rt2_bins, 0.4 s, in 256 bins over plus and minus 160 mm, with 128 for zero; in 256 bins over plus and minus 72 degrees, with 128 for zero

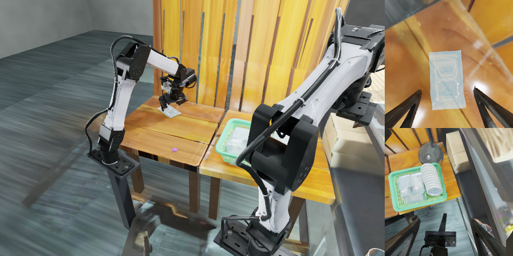R 270 -352 311, 50 0 -87, -1 -100 0, 92. L 416 351 41, 15 45 -88, 95 -31 0, 91. Camera -360 -354 641, 66 48 -58, 59 -81 0

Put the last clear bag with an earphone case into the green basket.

0 128 128 128 128 128 128 0 127 128 122 128 128 127 0
